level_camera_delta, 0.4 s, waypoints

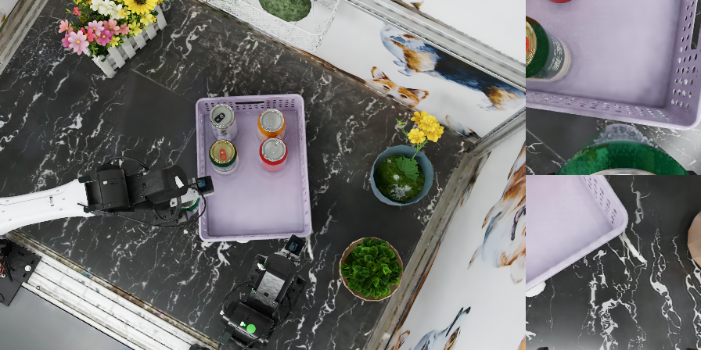R 37 1291 38, 24 88 42, 88 -1 -48, 70. L -164 1288 189, 43 90 9, 21 0 -98, 65. Camera 1483, 0 98 18, 100 0 0

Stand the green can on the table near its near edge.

R491504643509477496501 L409520432502515485460
